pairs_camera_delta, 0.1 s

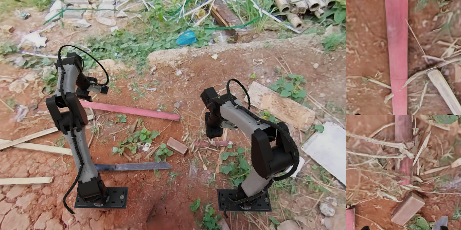R 170 72 933, -2 46 89, 2 89 -46, 59. L -412 -106 1058, 7 40 92, -19 91 -38, 72. Camera 1044, -1 -49 -87

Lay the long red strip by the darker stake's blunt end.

R: position x=-1 y=+1 z=-2 rotation rx=-0.3 ry=+0.1 rz=-0.1 grip=+1 | L: position x=+1 y=+9 z=+6 rotation rx=-1.8 ry=+0.5 rz=-0.3 grip=+1
